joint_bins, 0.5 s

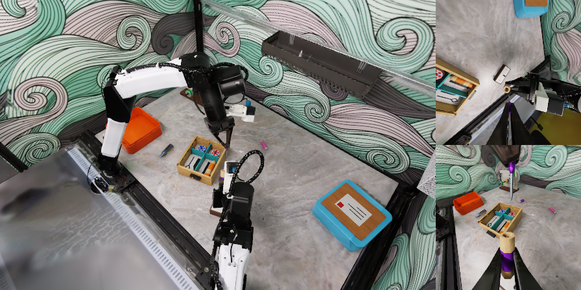R joints 33 45 15 7 -22 0, 207 -95 160, 52 77 -36, 79 -60 -14, 19. L joints -44 117 129 -84 26 -24, 257 -56 263, -10 -50 -86, -39 -77 50, 5. Camera -96 -360 821, 46 44 -77, 69 -72 0

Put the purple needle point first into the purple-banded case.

127 128 128 127 127 127 22 125 122 110 142 125 123 0
